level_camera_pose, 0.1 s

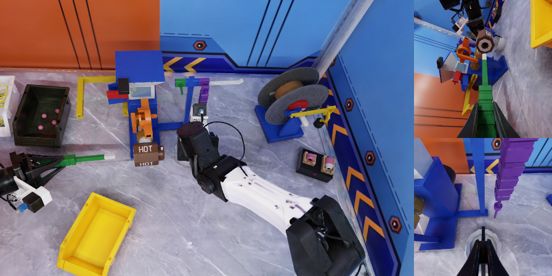R 62 723 438, -10 58 81, 99 2 11, 12. L -265 725 331, 85 12 51, 8 93 -35, 20. Camera 847, 12 85 51, 99 -14 0
R515681359490558581599502511012 L434681333585512551508593465020

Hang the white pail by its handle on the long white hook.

R515677359490557581599503510000 L434681333586512551508593464007
